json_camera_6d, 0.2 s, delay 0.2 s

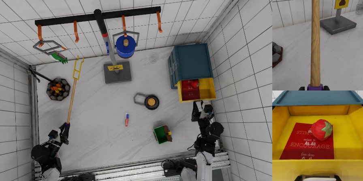R 334 69 975, -9 -87 49, 100 -9 4, 38. L -386 196 1009, 37 -82 43, 93 37 -9, 20. Camera 1164, 0 -19 -98
{"right": {"position": [0.334, 0.069, 0.975], "rotation": [-0.011, -0.494, -0.869, 0.996, -0.086, 0.036], "gripper": 0.038}, "left": {"position": [-0.386, 0.196, 1.009], "rotation": [0.087, -0.434, -0.897, 0.927, 0.366, -0.087], "gripper": 0.020}}

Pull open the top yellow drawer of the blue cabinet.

{"right": {"position": [0.332, 0.094, 0.971], "rotation": [-0.013, -0.502, -0.865, 0.994, -0.099, 0.043], "gripper": 0.027}, "left": {"position": [-0.386, 0.196, 1.009], "rotation": [0.086, -0.436, -0.896, 0.927, 0.365, -0.089], "gripper": 0.009}}
